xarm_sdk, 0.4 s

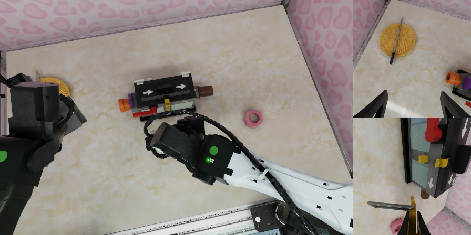R 300 -64 148, 60 -7 -80, 80 -5 60, 10. L 370 249 238, 57 20 -80, 35 -94 1, 70. Camera 156 3 767, 27 -6 -96, -21 -98 0
right.set_servo_cartesian([300.1, -64.5, 147.9, 143.1, 1.6, 85.4])
right.set_gripper_position(87)
left.set_servo_cartesian([370.3, 249.5, 238.4, 179.4, -36.9, 20.8])
left.set_gripper_position(633)

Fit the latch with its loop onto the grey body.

right.set_servo_cartesian([280.4, -25.2, 126.6, 146.1, 13.4, 102.6])
right.set_gripper_position(0)
left.set_servo_cartesian([370.4, 249.5, 238.4, 179.4, -36.9, 20.8])
left.set_gripper_position(630)
